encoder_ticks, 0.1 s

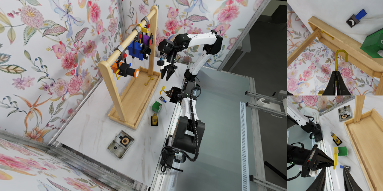R joints 36 73 76 -61 -37 -20, 178 -49 281, -1 74 -67, 92 -25 -29, 34. L joints -86 78 50 -24 -42 94, 136 -19 171, 70 -41 -58, 0 82 -58, 4. Camera 92 508 883, 22 -52 -83, -92 -38 -1
2456,2877,2913,1354,1626,1815,34,1074,2935,2621,1773,1575,3120,4

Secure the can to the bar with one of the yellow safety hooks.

2456,2877,2913,1354,1626,1815,34,1076,2925,2647,1794,1541,3118,0
